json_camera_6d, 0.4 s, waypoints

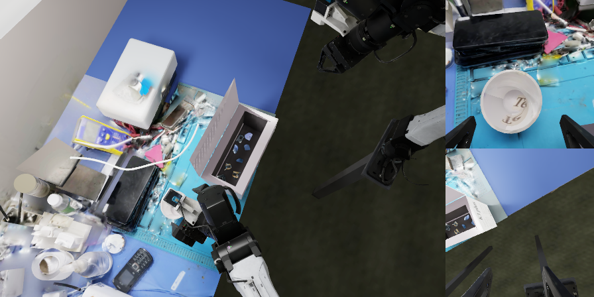R 244 -198 696, -28 15 95, 75 -58 31, 56. L -92 149 769, -60 -13 79, 52 -82 26, 94. Camera 867, 0 -30 -95
{"right": {"position": [0.244, -0.198, 0.696], "rotation": [-0.596, -0.801, -0.052, 0.752, -0.580, 0.313], "gripper": 0.056}, "left": {"position": [-0.092, 0.149, 0.769], "rotation": [-0.611, -0.564, -0.556, 0.517, -0.816, 0.259], "gripper": 0.094}}

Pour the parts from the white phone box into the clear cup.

{"right": {"position": [0.215, -0.164, 0.717], "rotation": [-0.344, -0.928, 0.144, 0.919, -0.302, 0.254], "gripper": 0.055}, "left": {"position": [-0.086, 0.187, 0.701], "rotation": [-0.497, -0.652, -0.572, 0.618, -0.729, 0.295], "gripper": 0.094}}
